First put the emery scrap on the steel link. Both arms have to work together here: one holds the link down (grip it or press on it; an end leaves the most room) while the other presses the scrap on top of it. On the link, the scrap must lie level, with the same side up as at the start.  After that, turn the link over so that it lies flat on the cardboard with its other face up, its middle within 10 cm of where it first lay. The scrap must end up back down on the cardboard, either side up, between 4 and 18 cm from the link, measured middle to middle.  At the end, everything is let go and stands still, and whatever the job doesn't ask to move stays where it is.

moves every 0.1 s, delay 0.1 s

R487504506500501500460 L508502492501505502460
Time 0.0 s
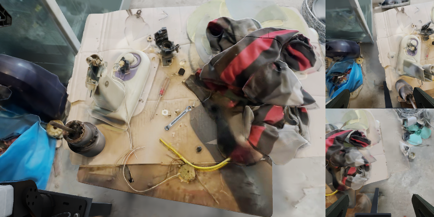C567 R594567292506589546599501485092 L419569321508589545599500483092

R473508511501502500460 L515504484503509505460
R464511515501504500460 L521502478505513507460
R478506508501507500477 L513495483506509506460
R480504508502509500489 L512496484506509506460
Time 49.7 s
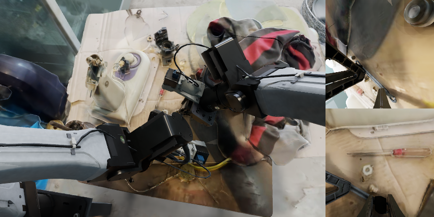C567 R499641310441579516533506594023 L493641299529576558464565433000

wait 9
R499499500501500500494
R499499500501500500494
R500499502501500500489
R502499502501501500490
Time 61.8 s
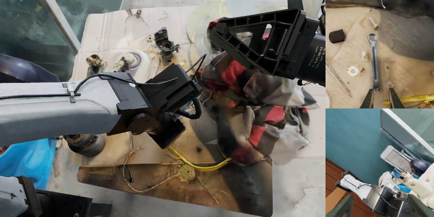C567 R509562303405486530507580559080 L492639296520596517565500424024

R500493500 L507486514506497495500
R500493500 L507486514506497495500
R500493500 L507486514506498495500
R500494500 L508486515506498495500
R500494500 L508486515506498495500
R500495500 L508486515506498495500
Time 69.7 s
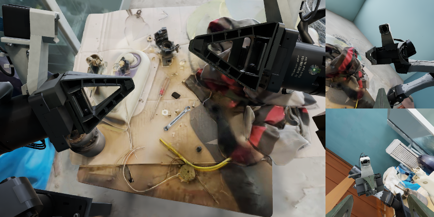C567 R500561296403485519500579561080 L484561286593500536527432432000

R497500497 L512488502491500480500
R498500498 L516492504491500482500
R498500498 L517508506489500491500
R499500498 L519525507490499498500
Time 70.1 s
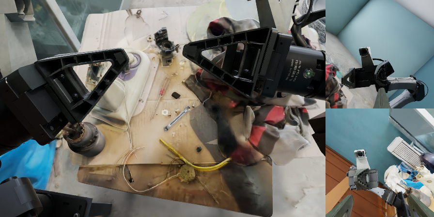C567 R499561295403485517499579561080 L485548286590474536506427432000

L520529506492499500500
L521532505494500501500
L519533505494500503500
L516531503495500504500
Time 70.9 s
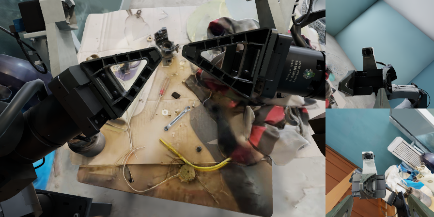C567 R499560294403485517499579561080 L493553289586469539501423437000

L512525498497501504500
L509524498497501505500
L507522498498502505500
L506520497498502505500
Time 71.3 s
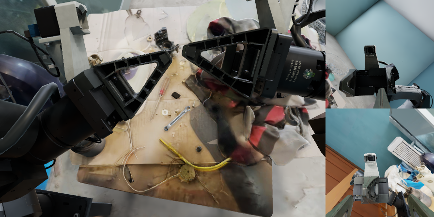C567 R499560294403485517499579561080 L495555289586468540501422437000

L506520497498502505500
L506520497498502505500
L506521497498502505500
L506520497498502505500
L506521497498502505500
L506520497498502505500
L506520497498502505500
L506520497498502505500
L506520497498502505500
L506520497498502505500
L505516497498502504500
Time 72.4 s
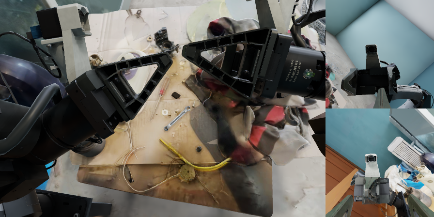C567 R499560294403485517499579561080 L496557289586470540502422438000

L503510497
L502505498
L501504498
L501503499
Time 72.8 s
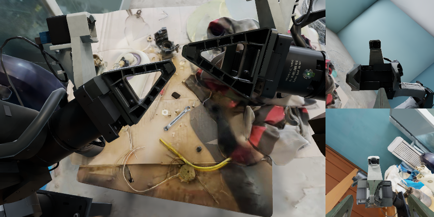C567 R499560294403485517499579561080 L496559289587472540503421439000

L501503499
L501503499
L501503499
L501503499
L501503499
L501502499
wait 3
R506501507500502500500 L496510499500501509525
R513501513500505500500 L492519498500502517525
R518501517500507500500 L486515495503504519515
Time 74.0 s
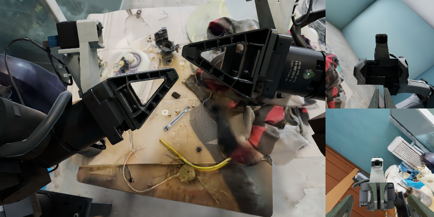C567 R499560295403485517499579561080 L497566288590483540510419442016

R523501522500509500500 L484504495507505517500
R523501522500509500500 L486499494509506516500
R523501521500509500500 L487494494510507516500
R516501515500506500500 L487494495510507516500
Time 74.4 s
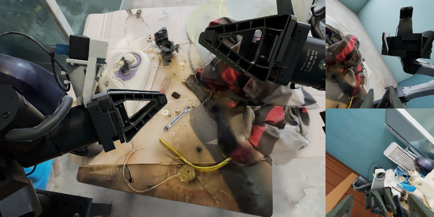C567 R506560300404485525504579561080 L492579287592511537531422445024

R509501509500504500500 L488494496510507516500
R505501505 L490495497510507517500
R504501505 L491497499510507517500
R504501505 L493498503511507517500
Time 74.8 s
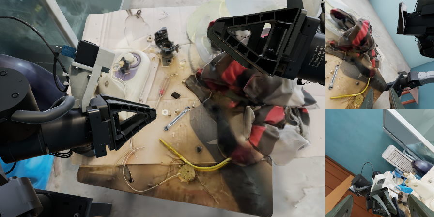C567 R508560302405485528506579561080 L487586285588535531547432443024

R504501505 L495502505510507518500
R504501505 L498508508509507519500
R504501505 L500509512509506519500
R503501504 L503512516509505520500
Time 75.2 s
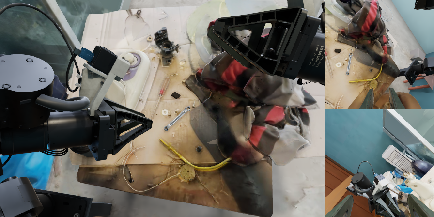C567 R508560303405485528506579561080 L484595284579556524557446438024

R502501503 L505514518509505520500
R501501502 L509517521509505521500
R501501502 L512518523509505521500
L515519526509505520500
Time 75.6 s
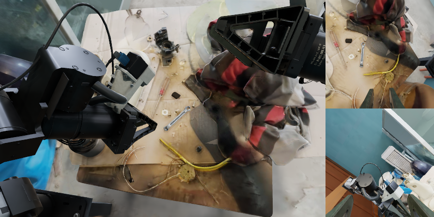C567 R509560303405485529506579561080 L485607288561576520567464435024

L515522527508505521500
L511510521508504514500
L512510521508504514500
L514513523507504515500
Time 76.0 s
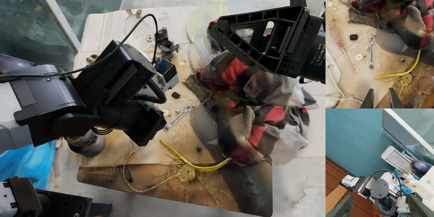C567 R509560303405485529506579561080 L488618292543588519570481431024

L514509521506503512500
L510516519506503512500
L512518519506503511500
L512513517505502508500
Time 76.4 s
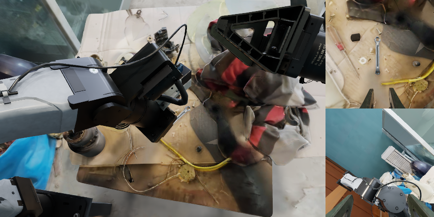C567 R509560303405485529506579561080 L490626296528594519569493428024

L509515514505501504500
L510512513506501499500
L508510509505501498500
L500518503
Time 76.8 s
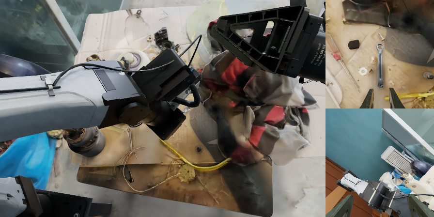C567 R509561303405485529507579561080 L493632299525594522569498428024

L498520502
L498520502
L498517502
L498512502
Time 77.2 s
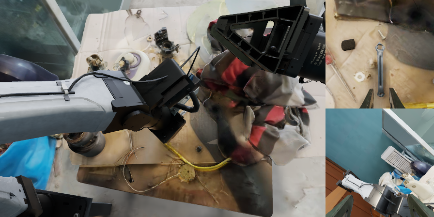C567 R509561303406485529507579561080 L493638299525594522569499427024

L499509502
L499509502
L499509502
L499510502
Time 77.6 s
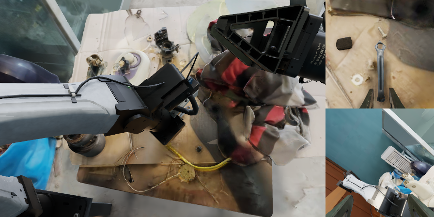C567 R509561303406485529507579561080 L493641299525594522569499427024

L499509502
L499506503
L498505502
L498505501
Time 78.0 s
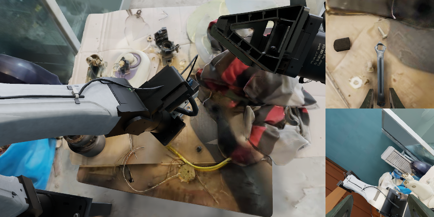C567 R509561303406485529507579561080 L493642299526594522569499427024

L498505502
L498505502
L498505501
L498505502
L498505502
L498505501
L498505501
L498505502
L498505502
L498505502
L498505502
L498505502
L499506502
L499507502
L500507502
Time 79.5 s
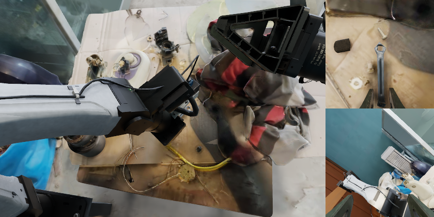C567 R509561303406485529507579561080 L493642300526594523568500427024

L499508501
L499508500498500502494
L499508499498500502494
L499508498498500502488
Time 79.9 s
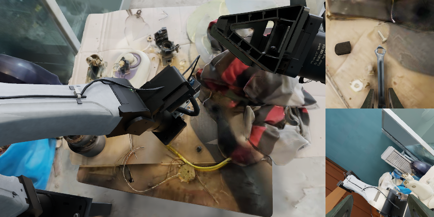C567 R509561303406485529507579561080 L494642300526593524568500427021

L498508498498500502489
L497508497497500503491
L497508496497500502494
L497508496497500502495
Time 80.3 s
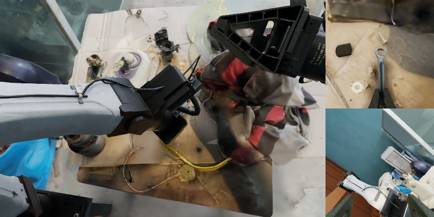C567 R509561303406485529507579561080 L494642301526593525568501427009

L497508496497500502495
L497508496497500502504
L497508496497500502500
L497508496497500502500
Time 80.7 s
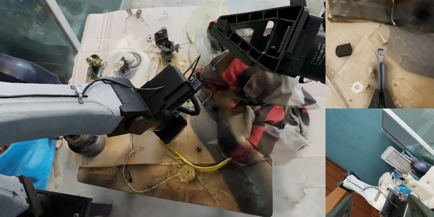C567 R509561303406485529507579561080 L494642301526593525568501427009

L497508496497500502500
L497508496497500502500
L497508496497500502500
L497508496497500502500
L497508496497500502500
L497508496497500502500
L497508496497500502500
L497508496497500502500
L497508496497500502500
L497508496497500502500
L497508496497500502500
L502494499499500500500
L506480502500500498500
L509473505501500496500
L510460503502500492500
L510446500503500487500
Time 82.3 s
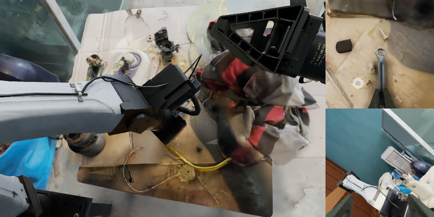C567 R509561303406485529507579561080 L493641300523595523568501427009

L512437499503499484500
L510435494503498479500
L505440488501497476500
L501451486500497478500
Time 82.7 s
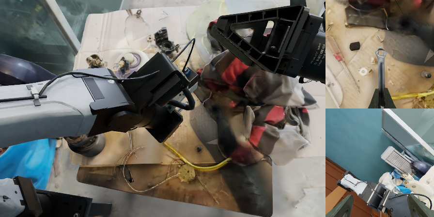C567 R509561303406485529507579561080 L493628298532591526568496427009

L496457481498497478500
L494459479497496478500
L495462481497496480500
L496458482497496478500
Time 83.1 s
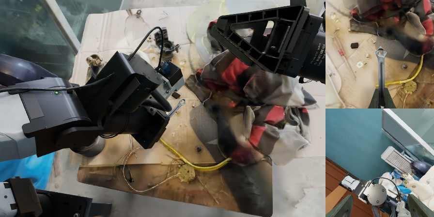C567 R509561303406485529507579561080 L490616293548583527568484428009

L495458479497497477500
L495462480497498480500
L496458480497498478500
L494458478496497478500
